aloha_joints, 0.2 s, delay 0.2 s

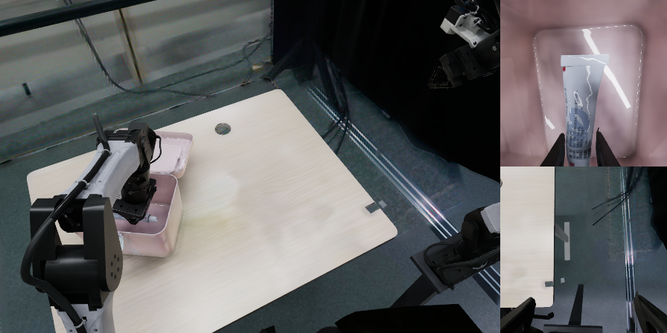R joints -12 77 99 -84 -6 -12, 275 -438 326, 49 1 -87, 3 -100 0, 92. L joints -24 125 102 -69 -13 -81, 394 270 73, 8 23 -97, 84 -53 -6, 27. Camera -109 206 810, 56 -26 -79, -42 -91 0
[-0.416, 2.175, 1.778, -1.203, -0.233, -1.414, 0.29, -0.212, 1.341, 1.733, -1.470, -0.107, -0.203, 1.00]

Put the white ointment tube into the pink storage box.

[-0.411, 2.234, 1.701, -1.155, -0.243, -1.482, 0.25, -0.212, 1.341, 1.733, -1.470, -0.107, -0.203, 1.00]
